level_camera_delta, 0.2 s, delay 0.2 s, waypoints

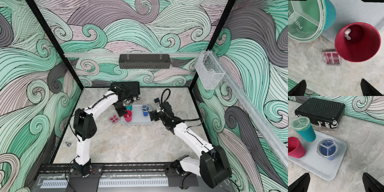R 86 716 466, -34 58 74, 91 0 42, 89. L -182 755 488, -17 98 13, 55 21 -81, 92. Camera 898, 1 77 64, 100 -1 0

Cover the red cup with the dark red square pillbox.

R500500500500498501501 L477507499502454490501
